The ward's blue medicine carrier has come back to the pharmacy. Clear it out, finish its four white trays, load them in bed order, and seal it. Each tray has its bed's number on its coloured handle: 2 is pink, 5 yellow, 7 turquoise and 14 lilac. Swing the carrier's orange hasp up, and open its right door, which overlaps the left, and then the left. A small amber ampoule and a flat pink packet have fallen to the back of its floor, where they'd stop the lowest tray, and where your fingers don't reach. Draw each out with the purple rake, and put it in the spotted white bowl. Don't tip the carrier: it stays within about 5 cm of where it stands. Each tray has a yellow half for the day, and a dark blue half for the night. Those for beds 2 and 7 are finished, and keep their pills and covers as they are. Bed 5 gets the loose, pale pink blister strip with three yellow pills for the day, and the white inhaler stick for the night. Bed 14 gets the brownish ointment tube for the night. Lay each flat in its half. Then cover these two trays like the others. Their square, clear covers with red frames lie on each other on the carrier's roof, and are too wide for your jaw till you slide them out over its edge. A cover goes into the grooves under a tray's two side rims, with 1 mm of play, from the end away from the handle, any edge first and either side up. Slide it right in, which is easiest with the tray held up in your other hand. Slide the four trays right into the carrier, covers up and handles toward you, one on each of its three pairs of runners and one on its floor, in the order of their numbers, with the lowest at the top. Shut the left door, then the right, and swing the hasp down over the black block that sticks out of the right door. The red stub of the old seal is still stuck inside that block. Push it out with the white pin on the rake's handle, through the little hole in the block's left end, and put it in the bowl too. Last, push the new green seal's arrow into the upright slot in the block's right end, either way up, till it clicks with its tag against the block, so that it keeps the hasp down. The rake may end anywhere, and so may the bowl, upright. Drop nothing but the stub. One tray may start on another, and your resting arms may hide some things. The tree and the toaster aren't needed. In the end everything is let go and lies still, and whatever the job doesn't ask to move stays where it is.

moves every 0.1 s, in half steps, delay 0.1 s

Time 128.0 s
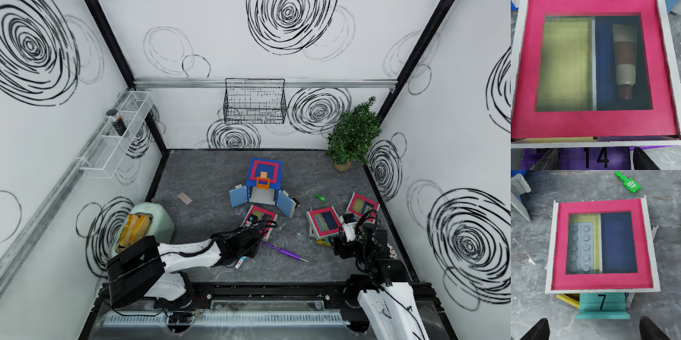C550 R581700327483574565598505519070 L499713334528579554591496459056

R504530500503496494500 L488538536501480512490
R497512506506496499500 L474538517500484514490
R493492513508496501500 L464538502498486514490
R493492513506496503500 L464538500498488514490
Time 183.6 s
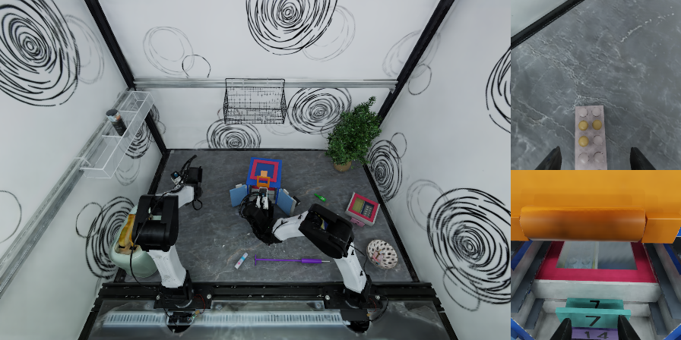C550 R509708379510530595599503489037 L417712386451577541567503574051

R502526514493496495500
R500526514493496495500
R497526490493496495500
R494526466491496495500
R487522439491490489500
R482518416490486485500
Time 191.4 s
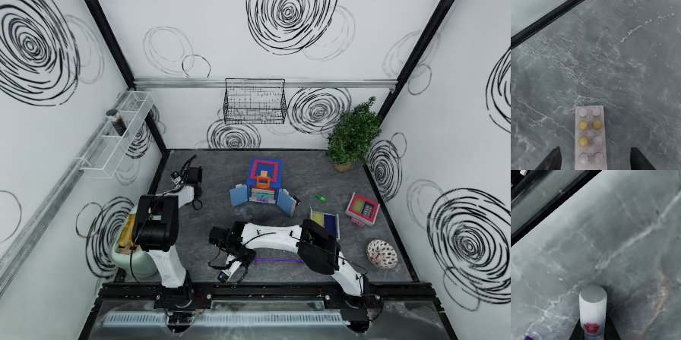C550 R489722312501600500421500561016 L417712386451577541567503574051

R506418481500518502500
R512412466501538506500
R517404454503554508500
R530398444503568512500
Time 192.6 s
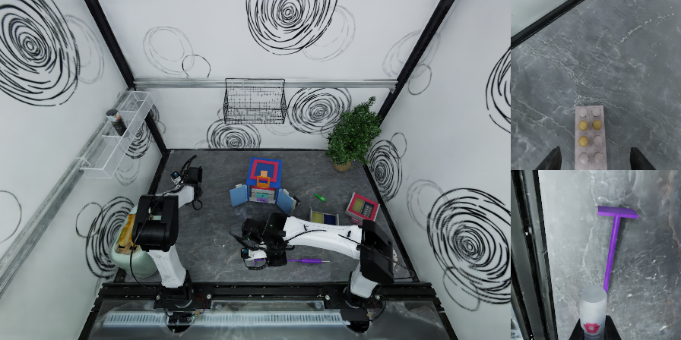C550 R521702308506600499502501600016 L417712386451577541567503574051

R610484547508596513500
R611488549507594511500
R611490549507590511500
R615492549507590509500
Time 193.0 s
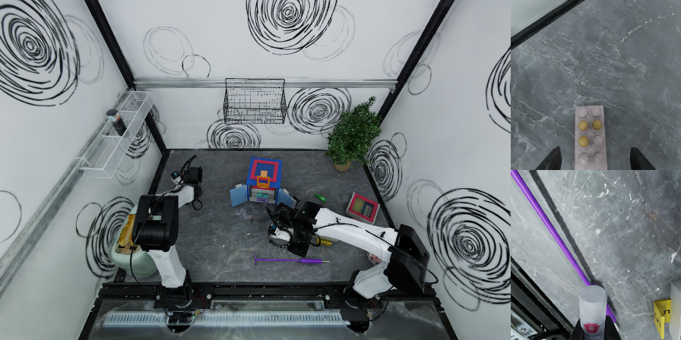C550 R540701315505600498545499589016 L417712386451577541567503574051

R616492547509590507500
R618492546509590507500
R620494546509590505500
R610504562509592505500
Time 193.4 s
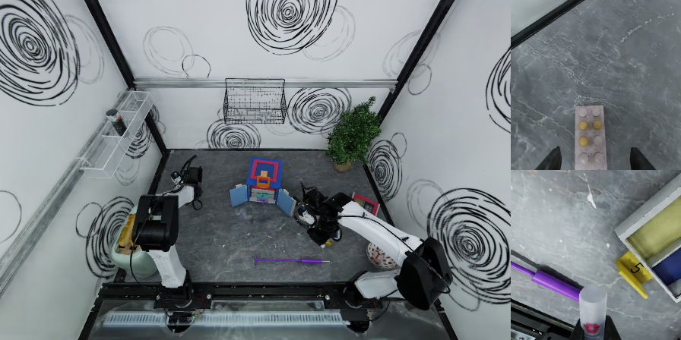C550 R564701325503600497586499551016 L417712386451577541567503574051

R599512575508592503500
R572524596510586503500
R550528619516582502500
R528520616523562503500
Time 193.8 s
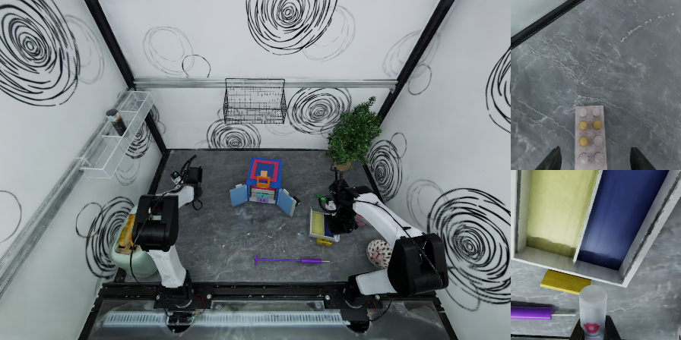C550 R581705334503600492600498504016 L417712386451577541567503574051

R518514603524548501500
R510516567518530502500
R503524544514518502500
R499514528514510500500
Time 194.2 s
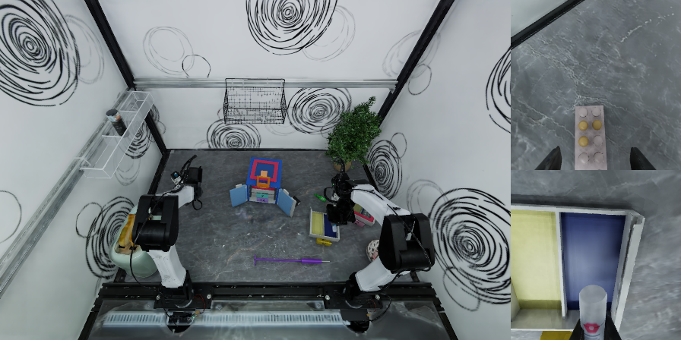C550 R584710345502600494598497482016 L417712386451577541567503574051

R498506520514506500500
R498500516512504501500
R498498516510504501500
R498496514510504501500
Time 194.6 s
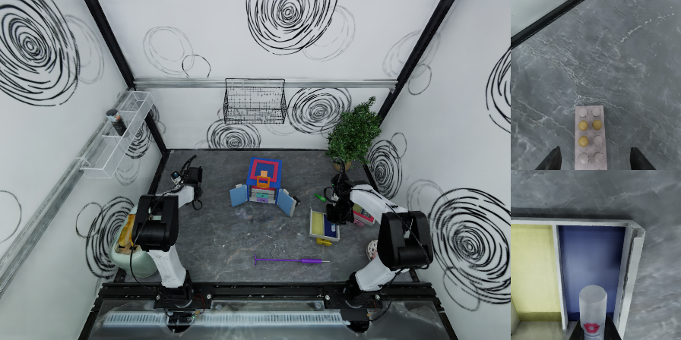C550 R585712346501600495598498480016 L417712386451577541567503574051

R498496514510504501500
R497496512508502501500
R499496508506502501500
R498494504
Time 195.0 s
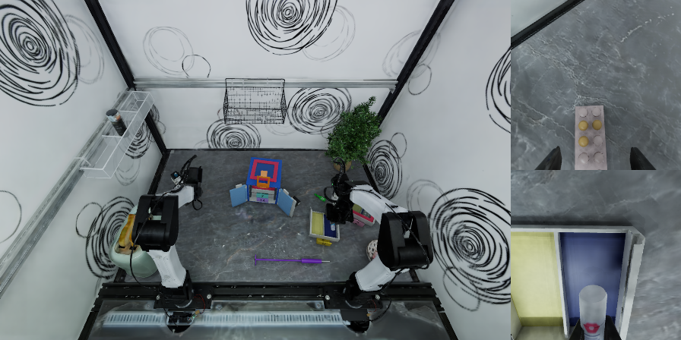C550 R584712347501600497598498479016 L417712386451577541567503574051

R498494502
R500494500
hold
hold
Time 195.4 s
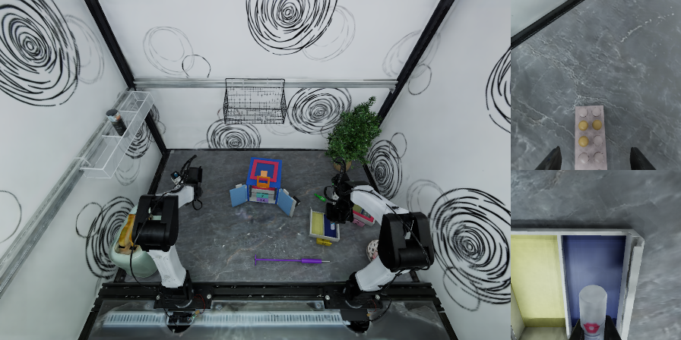C550 R584712348501600499598499478016 L417712386451577541567503574051

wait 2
R500512504502498500500 L496512504502500500500
R499524510506500499500 L491524509506500499500
R497538508504498500500 L487538508
R495546509 L484552498500498500500
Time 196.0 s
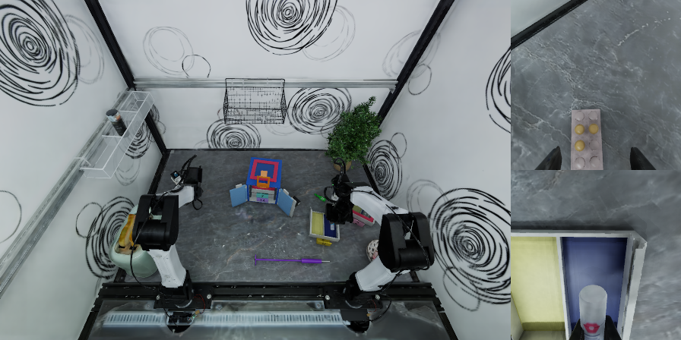C550 R584713348501600500598499478016 L416713387451576543566501575051

R496544504500498500500 L487550493496500498500
R498542500496498498500 L493542495494500499500
R498530500 L498526496
R498520502 L500518496
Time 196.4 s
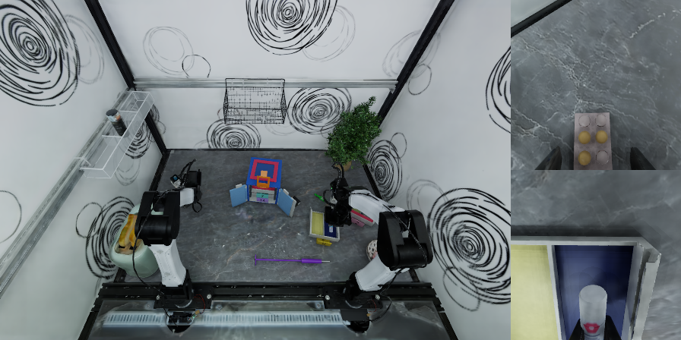C550 R584718348501600501598500478016 L414719387450577541565502576051

R498514500 L500512496
R498514498 L500510496
R498514496 L500510496
R498512496 L500510496
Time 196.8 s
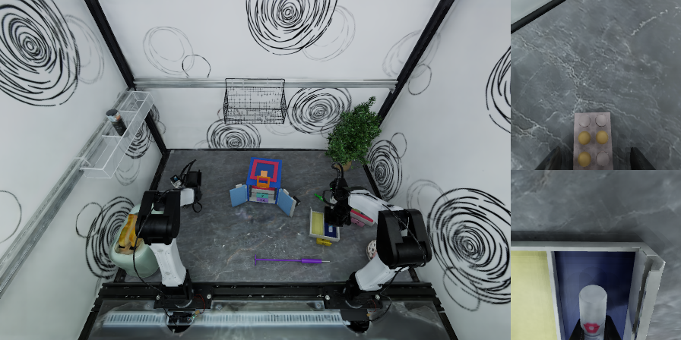C550 R584719348501600501598500478016 L414720387450577541565502576051

R498506498 L499510494
L501508494
L502506496
hold
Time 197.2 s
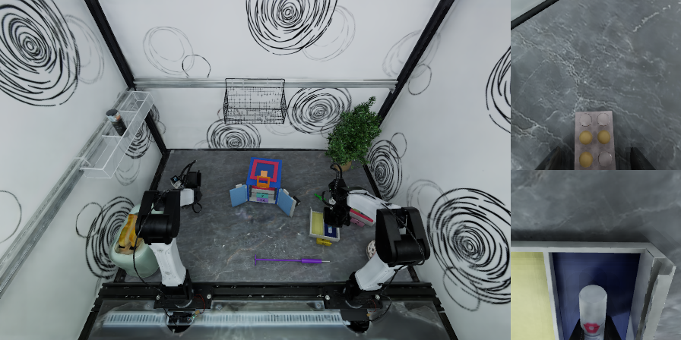C550 R584720348501600499598499479016 L414721386451577540566502575051

hold
hold
hold
R500500500500500500514 L500500500500500500473
R500500500500500500507 L500500500500500500473
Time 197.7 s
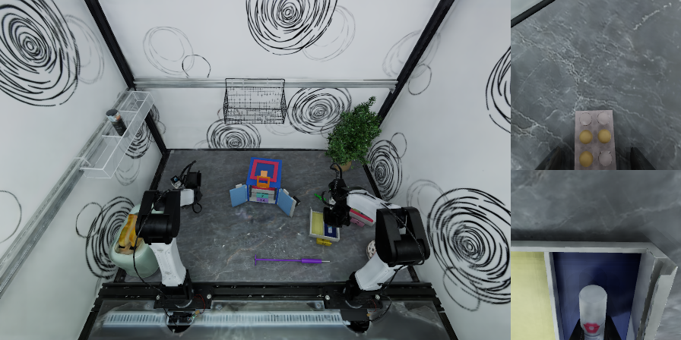C550 R584720348501600499598499479018 L414721386451577540566502575045

L500500500500500500486
L500500500500500500494
L500500500500500500494
L500500500500500500494
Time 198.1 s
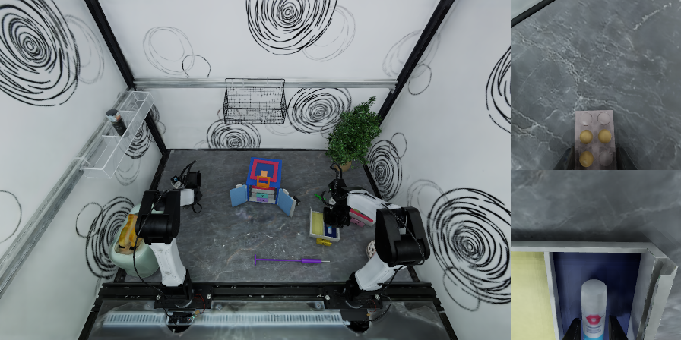C550 R584720348501600499598499479023 L414721386451577540566502575031

L500500500500500500504
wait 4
R501482492498500500500
R502464484494500501500
R505440489496500500500 L499484494498500500500
R506416503502500500500 L501468488494500501500
R517414522518496498500 L510446485496504500500
R528424531528492497500 L522424483498506500500
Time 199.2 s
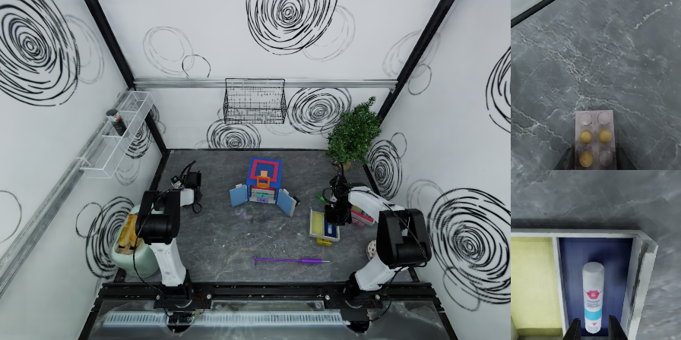C550 R584714348501600498598499479023 L414721385451578539566504575031

R545432543544484495500 L550416478502514500500
R564430561556480493500 L575420469506520499500
R582418577575476491500 L604434445504528500500
R589408588587472490500 L618448422498532500500
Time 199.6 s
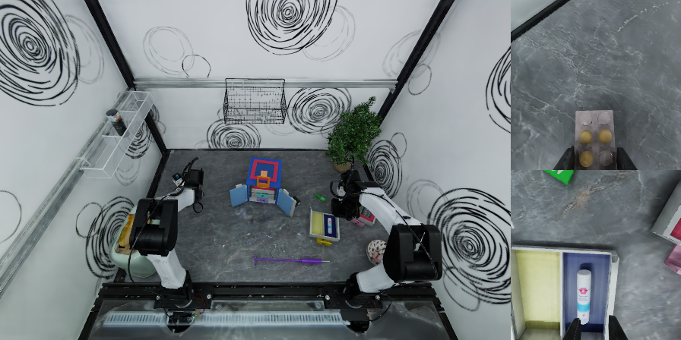C550 R590704354501598518599502483023 L422711382454578543571503570031

R593402590591470487500 L620456411498534500500
R592396594593470485500 L618456412500536500500
R580406581583472484500 L612466406502538502500
R570414568575476485500 L607472403502540502500
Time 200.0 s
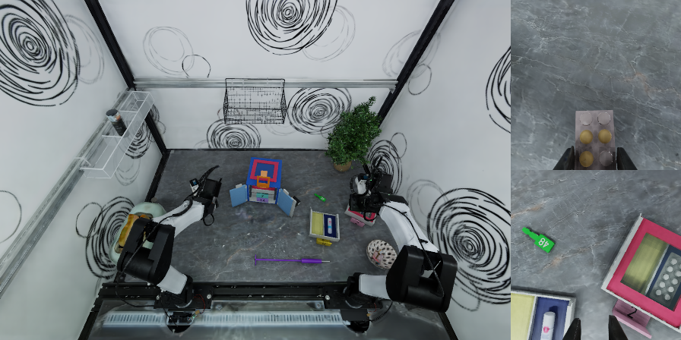C550 R606693363502584554599504490023 L443706368466579552586503551031

R550432550557482487500 L605480399502540502500
R538446536543486489500 L601480401504540502500
R521456526529488491500 L606482411504538502500
R512464519521492493500 L609482419506534501500
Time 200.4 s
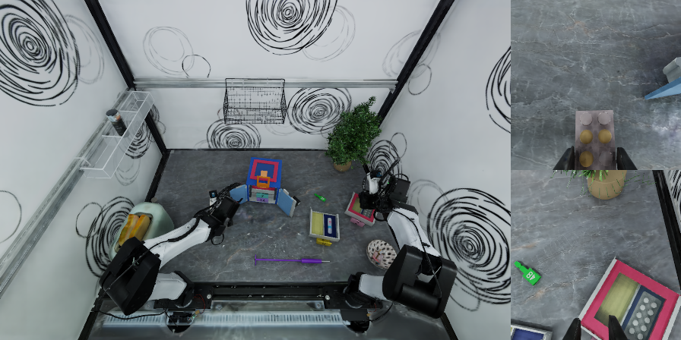C550 R614689368502571570600503495023 L461704354481579559596503528031

R506470513517494494500 L619484436506530499500
R505474509513496494500 L625482449506524499500
R507476507513496494500 L636478472506518499500
R507478507511496495500 L645474485506516497500
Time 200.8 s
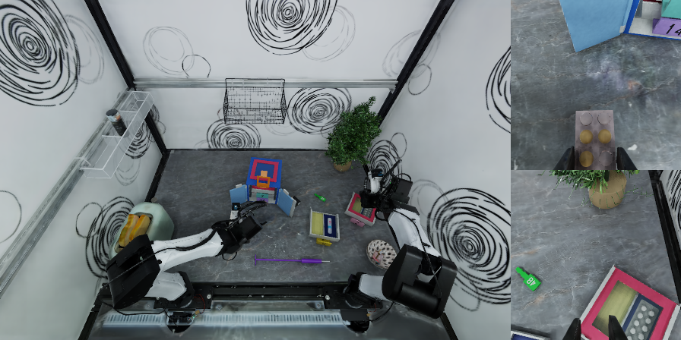C550 R615687370500568573600502497023 L485705340496579561600504501031

R507480505509498495500 L646474491506514497500
R504484504507498495500 L644476491506514497500
R502488502506498497500 L642478489506514499500
R502496500 L642478489506516499500
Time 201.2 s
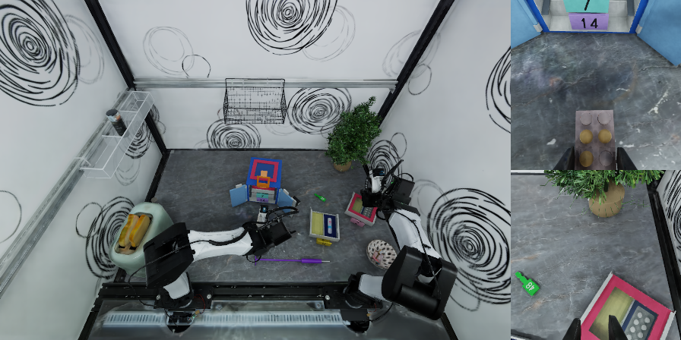C550 R615685370501565576600500499023 L511704338504579561599503489031

L638478494506514501500
L637480498504514504500
L628484509504510504500
L619488518503508506500
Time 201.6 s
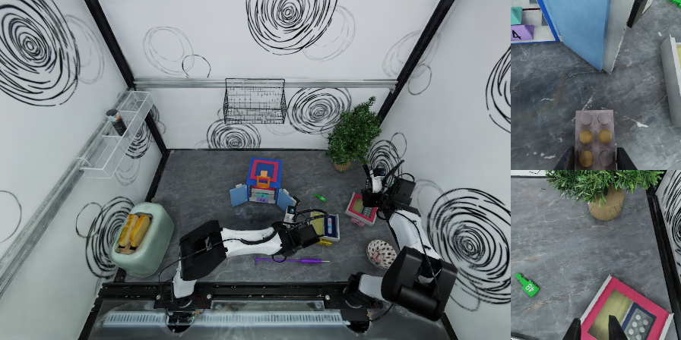C550 R616684371501564577600500499023 L536703337511578561598502480031

L604492528503506508500
L597494535501504508500
L585500540501502508500
L580504545501500506500
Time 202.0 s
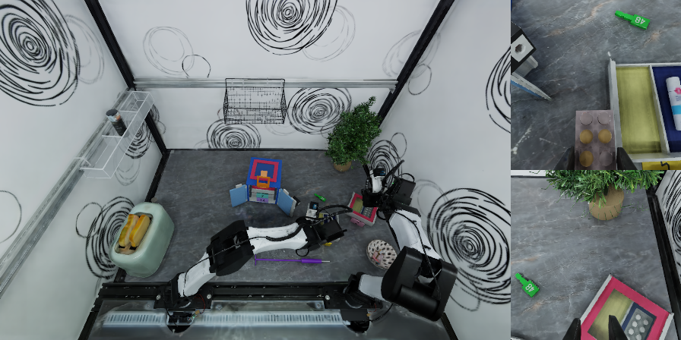C550 R616684371501564577600500499023 L557704342514577562597501477031

L557514540501498506500
L538522534501498506500
L521526522499498506500
L520522516
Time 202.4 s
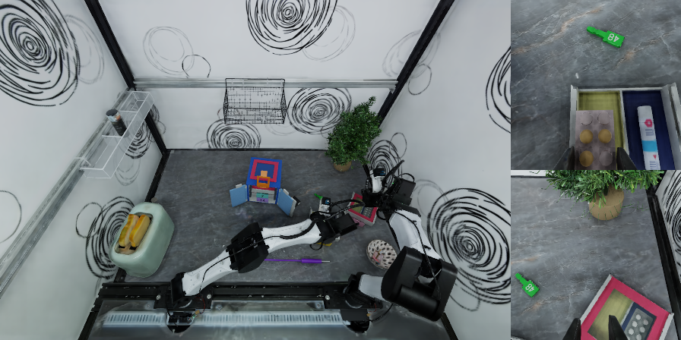C550 R616684371501564577600500499023 L569707349514577563597501478031

L511510509
L502500504
L492494501
L496490500
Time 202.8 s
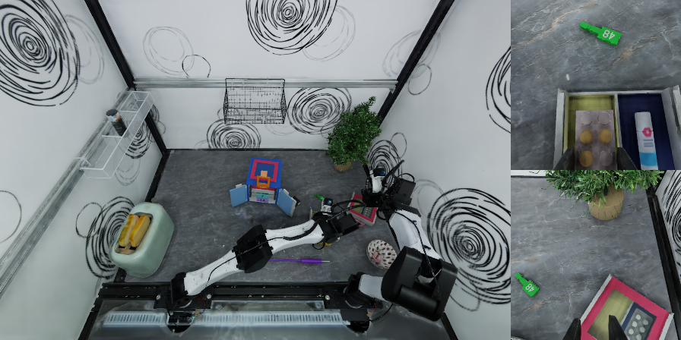C550 R616684371501564577600500499023 L572711350513577562598502478031

L496490502
L496488502
L498490502
L498494502
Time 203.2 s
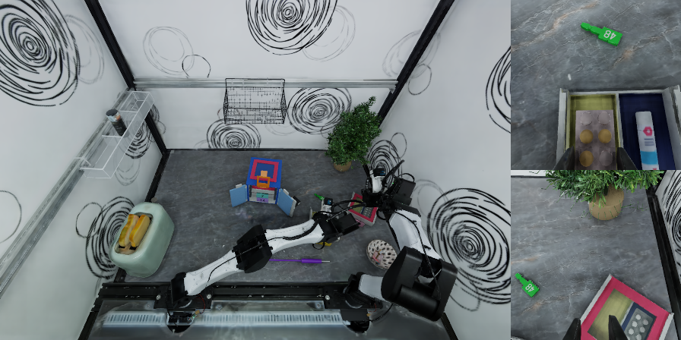C550 R616684371501564577600500499023 L571710350512577562598502478031

hold
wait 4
L504512502502500498500
L508524503503500494500
L506540503502500496500
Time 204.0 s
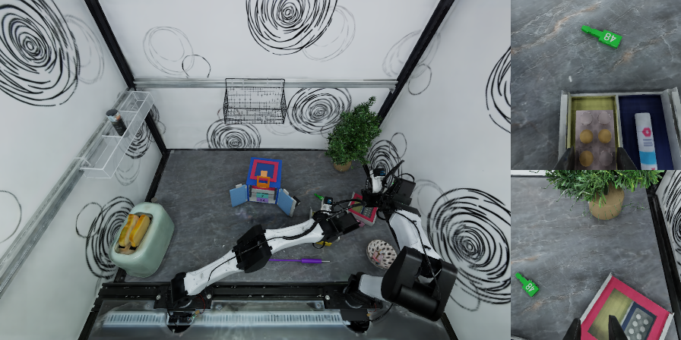C550 R616684370501564577600500499023 L571710350512577562598502478031

L506542501
L508524503503500494500
L504524502502500496500
L502516502
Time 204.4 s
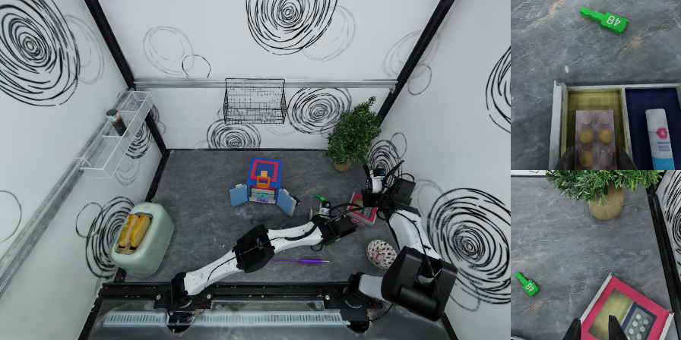C550 R616684370501564577600500499023 L571716350512578562597503478031

L504504502
hold
hold
hold
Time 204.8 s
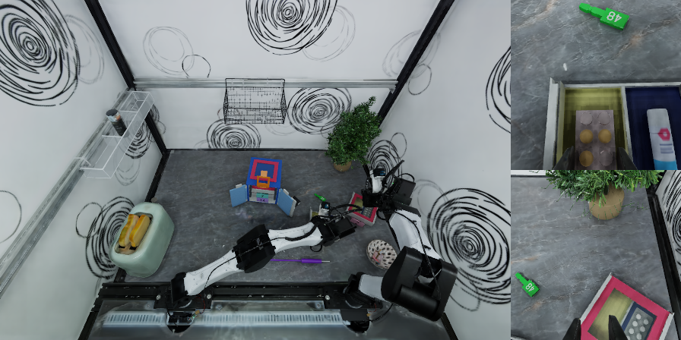C550 R616684370501564577600500499023 L571718350512577562597502478031

L502502500502500500514
L500502500500500500507
hold
L498506498
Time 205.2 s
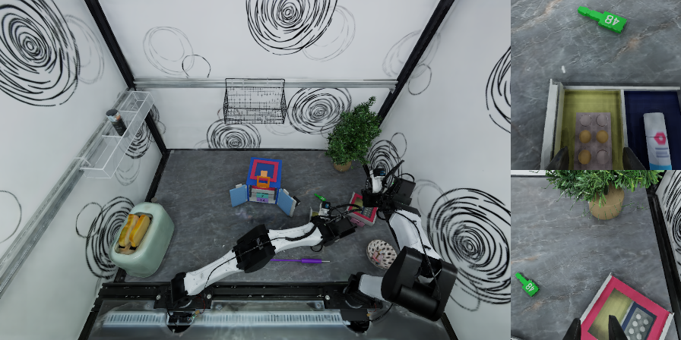C550 R616684370501564577600500499023 L571718351513577563598501478039

L498504498
L498504498
L498504498
L498504498
L498504498
L498504498
hold
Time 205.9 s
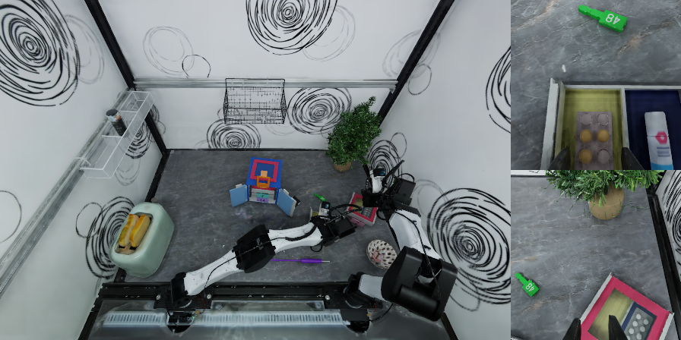C550 R616684370501564577600500499023 L571718350513577562598502478038

L494486499500500502500
L489470495499500506500
L492444497500500502500
L498418498502500498500
L488408487503500490500
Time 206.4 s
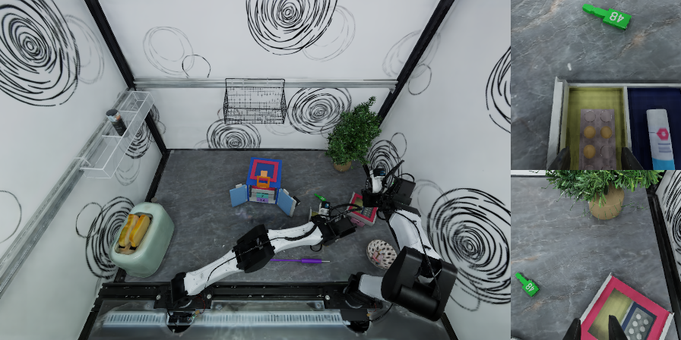C550 R616684370501564577600500499023 L570717350511578562597504478038

L477398475506502485500
L439400457506502485500
L422392451508500479500
L411394448505502471500
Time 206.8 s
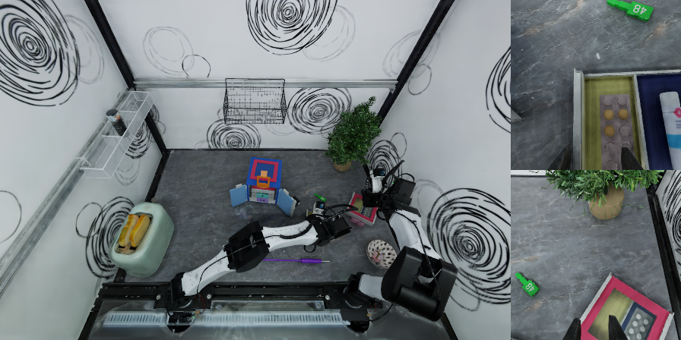C550 R616684370501564577600500499023 L559712346506580560597509478038

L411402448504504467500
R481498508500496500500 L412402468499506456500
R462496517502492500500 L416400486494508446500
R423492531502482500500 L416386506488512433500
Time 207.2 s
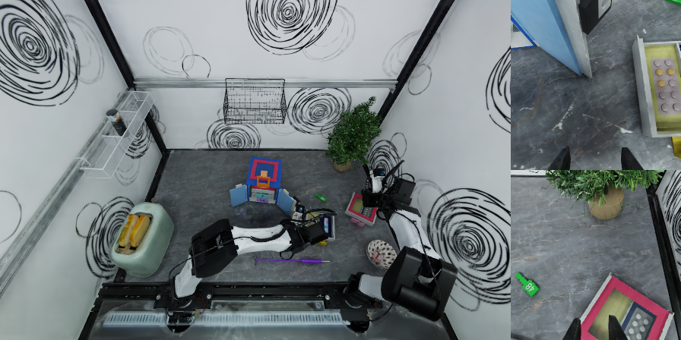C550 R615684371500564577600500499023 L537704338512581558597503476038

R390488543504474502500 L412374522485514425500
R363484554508468501478 L412368524483518421492
R354474563510466501478 L420370518482524420492
R347464568514464500493 L424376523484528419500
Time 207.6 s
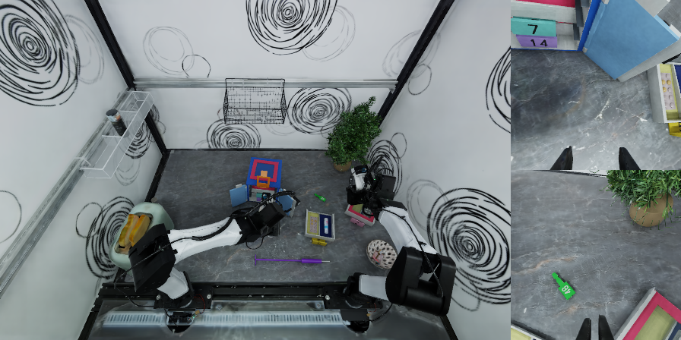C550 R596686375486565574599502516004 L515690342536579550593471479032

R346456575516462502500 L423384529484532419500
R346452575518462502500 L423390547486532419500
R343454573516462502500 L424394555490532419500
R339456569517462504500 L425396565495532420500
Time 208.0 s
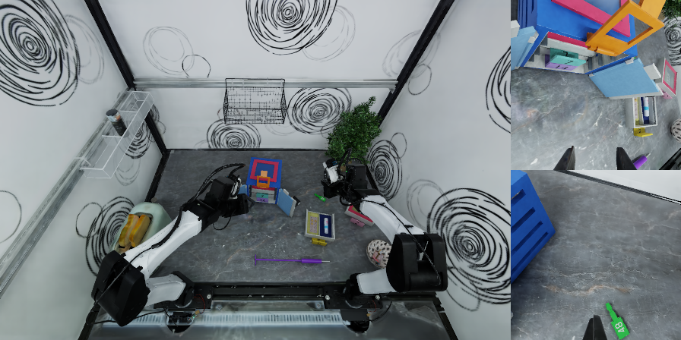C550 R570685384468564570592502540000 L493678355561567542577438487030

R337458568515460504500 L426392573499530420500
R348458564515464504500 L440392590507528423500
R358458559515466506500 L449396599513524426500
R387468546515474506500 L474424602518524427500
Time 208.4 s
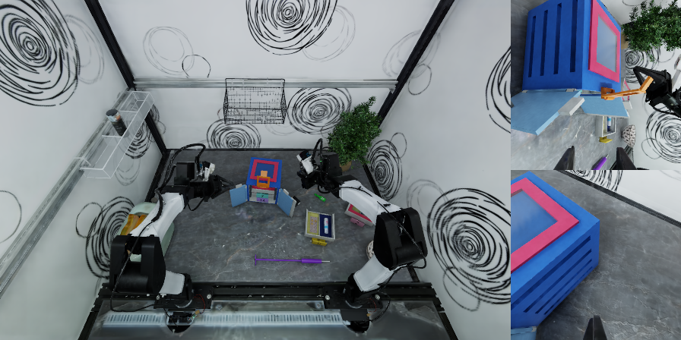C550 R546683394454562564582502557000 L474673372581545537550414496030

R407482535515480504500 L488446606516522430500
R432502520510488503500 L505478596513520436500
R447514514508492501500 L517494589512518444500
R463502510508494503500 L527498571513514454500
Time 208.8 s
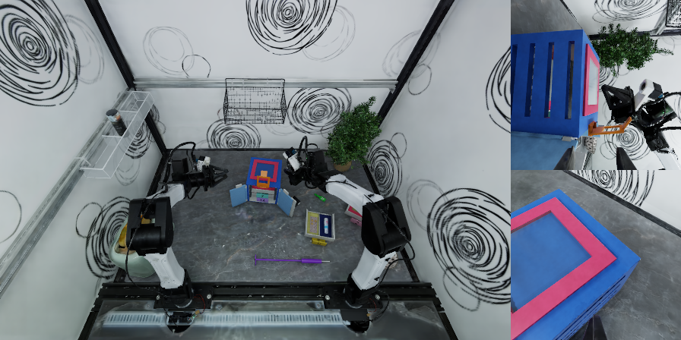C550 R534685398447560560576502565000 L470678390592519534520402502030

R475490511510496503500 L534512564512512462500
R483484510508498503500 L544514547511510475500
R485486508508498501500 L554504528514510486500
R485488506506498501500 L545468507521510493500
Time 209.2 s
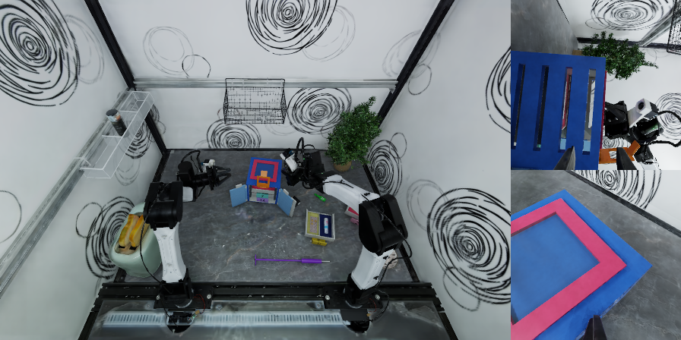C550 R532686399446559560575502566000 L472689400594507532504400508030

R485488506506498501500 L527444507526506497500
R487490506 L513448507524502497500
R491492505 L508460503518502498500
R495494505 L508466503516502500500
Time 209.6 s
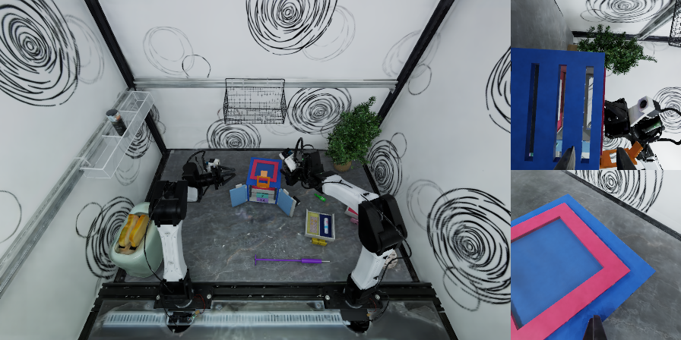C550 R530686399446558561575501566000 L477689400596503529502400506030

R498494504 L506468503514502500500
R500494504 L506472503514502500500
R498494502 L504476502512502501500
R500496502 L504484498508502501500
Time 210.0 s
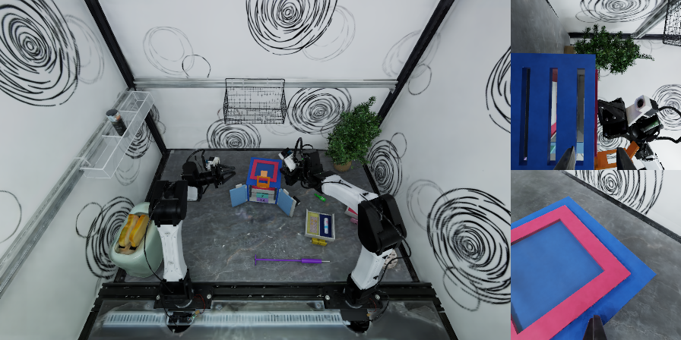C550 R530685399446557561575500566000 L477687401596502529501400501030

L504490498
L504492498
L504492498
L502492498
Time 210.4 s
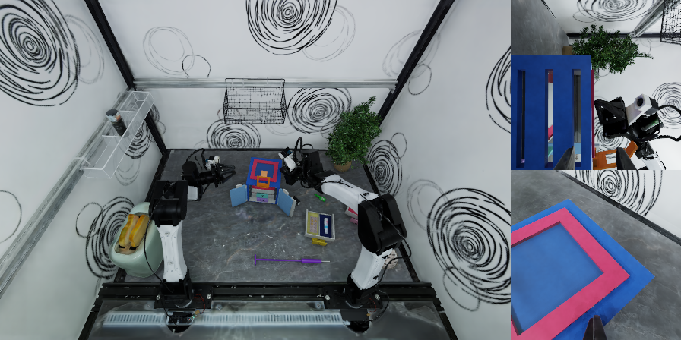C550 R530685399446557561575500566000 L477686401596501529501400500030

L502492498
L500492500
L500492500
L500494500
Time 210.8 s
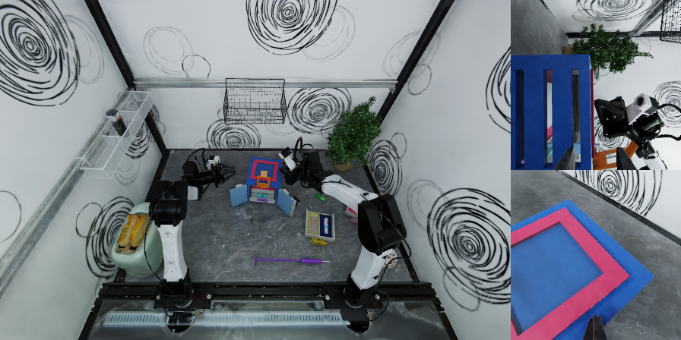C550 R530685399446557561575500566000 L477686401596501529502400499030

hold
hold
hold
hold
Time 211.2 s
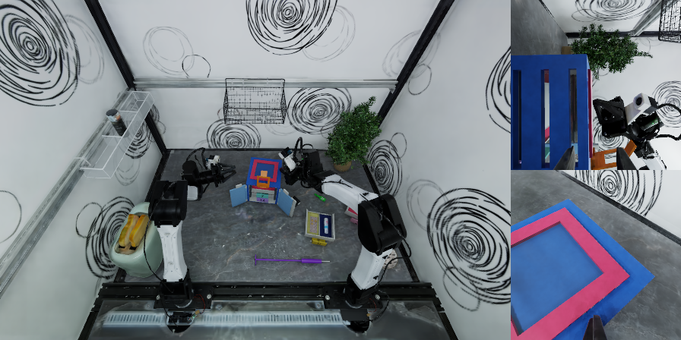C550 R530685399446557561575500566000 L477685401596501529502400499030

R500506500
R500510500498500498500
R500514500
R500516500
R500512500
